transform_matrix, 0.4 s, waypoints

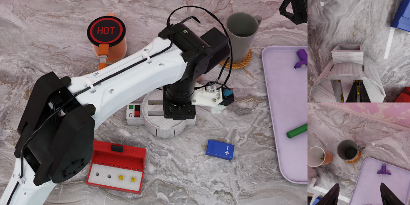R 438 -270 260, 52 18 -84, 33 -94 1, 64. L 300 -35 64, -1 2 -100, -100 0 1, 5. Camera -5 1 723, 45 2 -89, 1 -100 -2
right matrix: 0.788 0.331 0.520 0.438 0.280 -0.944 0.177 -0.270 0.549 0.006 -0.836 0.260; gripper: 0.064
left matrix: 0.001 -1.000 -0.008 0.300 -1.000 -0.001 0.016 -0.035 -0.016 0.008 -1.000 0.064; gripper: 0.005

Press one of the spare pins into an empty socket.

right matrix: 0.786 0.334 0.520 0.438 0.281 -0.943 0.180 -0.271 0.550 0.005 -0.835 0.261
left matrix: 0.028 -1.000 -0.006 0.302 -0.999 -0.029 0.021 -0.036 -0.022 0.005 -1.000 0.073; gripper: 0.008
